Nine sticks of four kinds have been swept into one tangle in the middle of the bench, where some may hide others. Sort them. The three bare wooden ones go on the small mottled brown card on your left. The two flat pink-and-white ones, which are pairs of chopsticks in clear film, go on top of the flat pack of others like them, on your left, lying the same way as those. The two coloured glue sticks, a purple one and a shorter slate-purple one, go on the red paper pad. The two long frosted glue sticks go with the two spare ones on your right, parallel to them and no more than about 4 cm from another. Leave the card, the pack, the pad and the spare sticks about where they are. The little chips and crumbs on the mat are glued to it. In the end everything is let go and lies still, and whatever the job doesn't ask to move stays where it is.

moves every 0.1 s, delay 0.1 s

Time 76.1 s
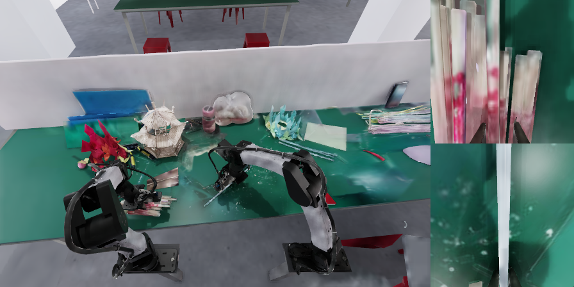C551 R513708355495600504433493574006 L419705326523597495494496400021

R500500500498501498500 L499491509
R497485503 L498481511
R494470507 L497470514503500500500
R492456509 L497463514504500501500
R489446512504500504500 L497461513505499501500
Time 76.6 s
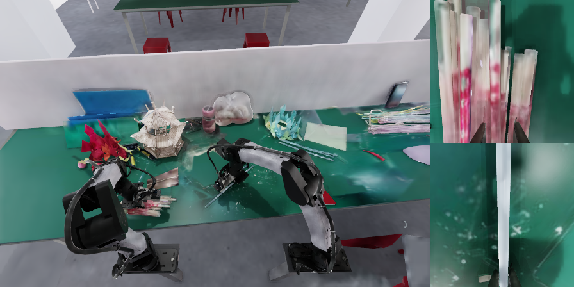C551 R514706354499600499433500574006 L418701327524597493494495400022

R491454509504500504500 L498466511506499501500
R492463508504500504500 L498472511506499502500
R494474506504501503500 L499481509505499501500
R494479506504501503500 L499486508505499501500
R495483505503501503500 L500488508505499501500
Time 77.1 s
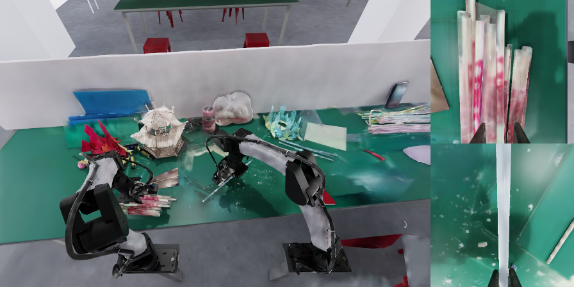C551 R513696356499600500433499574006 L418693328523597494494495400022

R495483505503500503500 L500488508505499501500
R495483505503501503500 L499488508505499501500
R496484505503501503500 L500488508505499501500
R496484505503501503500 L500488508505499501500
R496485505503501503500 L500488508505499501500
R496485505503501503500 L500488508505500501500
R496485505503501503500 L500488508505500501500
